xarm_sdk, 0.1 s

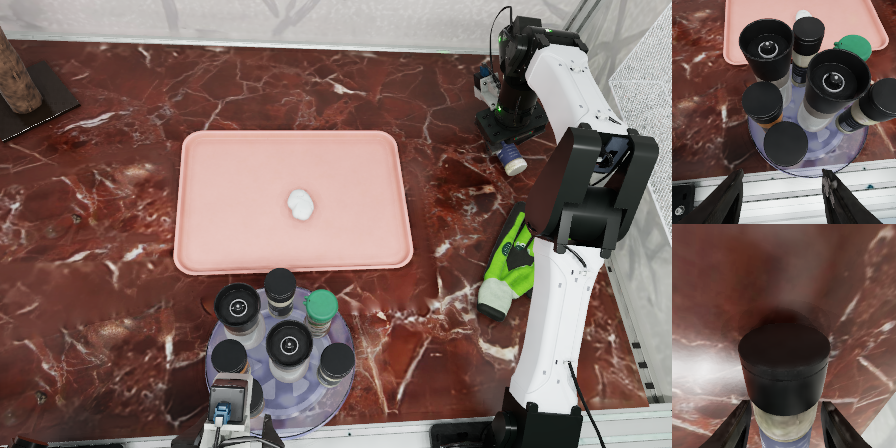R 500 -410 23, 4 -26 -96, 28 -92 26, 51. L 40 47 155, 72 -7 -69, -10 -100 0, 56. Camera 7 -1 711, 43 -11 -89, -6 -99 10
right.set_servo_cartesian([499.9, -409.6, 23.4, 164.8, 2.1, 16.0])
right.set_gripper_position(467)
left.set_servo_cartesian([39.9, 47.5, 155.4, -179.9, -46.3, -5.7])
left.set_gripper_position(513)

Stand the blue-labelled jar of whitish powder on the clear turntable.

right.set_servo_cartesian([499.2, -409.4, 22.3, 164.9, 2.2, 16.1])
right.set_gripper_position(466)
left.set_servo_cartesian([34.5, 49.9, 162.3, -179.0, -45.7, -6.2])
left.set_gripper_position(511)
